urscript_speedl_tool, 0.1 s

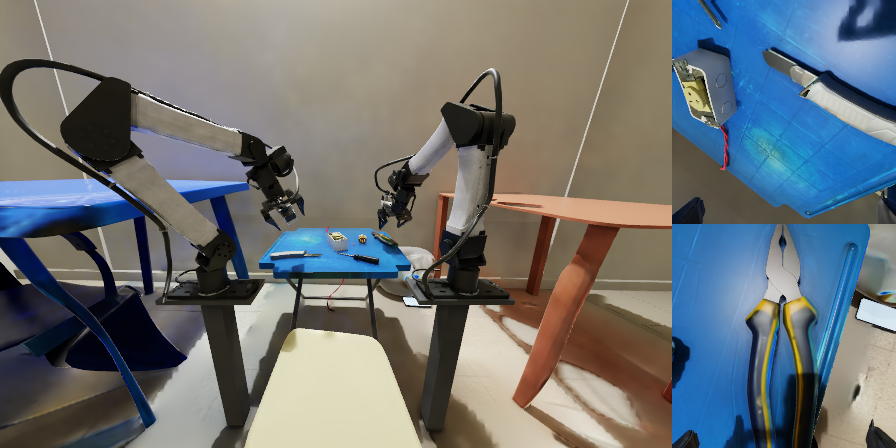R 230 218 777, -13 87 47, 96 0 27, 84. L -154 152 618, 30 87 39, -82 44 -36, 88. Camera 301, 0 26 97, 100 0 0

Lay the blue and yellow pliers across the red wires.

speedl(in_tool([0.000, 0.000, 0.000, 0.00, 0.00, 0.00]), a=5) # right
rq_move(26) # right
speedl(in_tool([0.000, 0.000, 0.000, 0.00, 0.00, 0.00]), a=5) # left
rq_move(11) # left
